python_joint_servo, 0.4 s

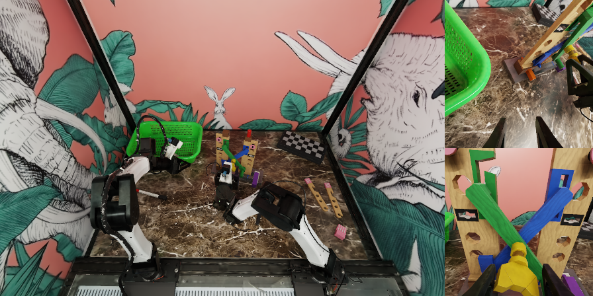R joints 59 133 66 74 73 -9, 385 10 134, 96 -27 2, -27 -96 5, 50. L joints 7 100 64 -25 52 23, 398 216 142, 38 -76 -53, -63 -63 45, 32. Camera -122 54 879, 64 0 -77, 1 -100 1
right.servo_j([1.030, 2.314, 1.147, 1.283, 1.276, -0.160])
right.gripper.move(0.050)
left.servo_j([0.122, 1.745, 1.116, -0.435, 0.912, 0.405])
left.gripper.move(0.032)

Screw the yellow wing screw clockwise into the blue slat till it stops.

right.servo_j([1.038, 2.327, 1.154, 1.317, 1.279, -1.262])
right.gripper.move(0.051)
